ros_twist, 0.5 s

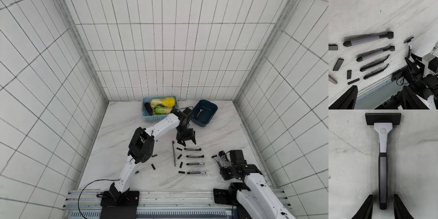R 133 -293 15, 26 7 -96, 28 -96 1, 30. L 269 -92 119, -31 -45 -84, -6 -87 49, 62. Camera -118 61 892, 65 0 -76, 0 -100 -1

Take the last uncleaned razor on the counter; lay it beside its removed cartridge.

right_twist: {linear: {x: 0.001, y: 0.000, z: 0.001}, angular: {x: 0.00, y: 0.00, z: 0.00}}
right_gripper: {position: 0.000}
left_twist: {linear: {x: 0.000, y: 0.000, z: 0.000}, angular: {x: 0.00, y: 0.00, z: 0.00}}
left_gripper: {position: 0.062}
